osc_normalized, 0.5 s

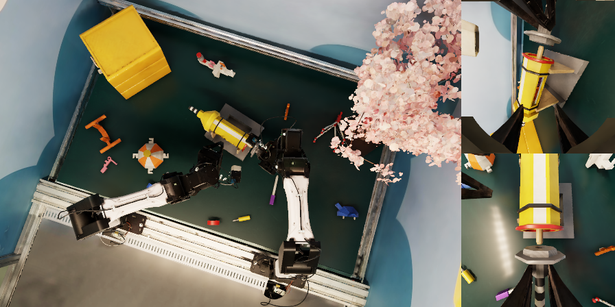R 369 -116 130, 14 50 -86, 96 -27 0, 22. L 331 19 152, 80 -24 -55, -58 -9 -81, 50. Camera 173 -67 1404, 12 4 -99, 30 -95 0

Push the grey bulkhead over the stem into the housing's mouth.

[0.021, 0.056, 0.000, 0.016, -0.003, 0.013, 1.00, 0.000, 0.000, 0.000, 0.000, 0.000, 0.000, -0.10]
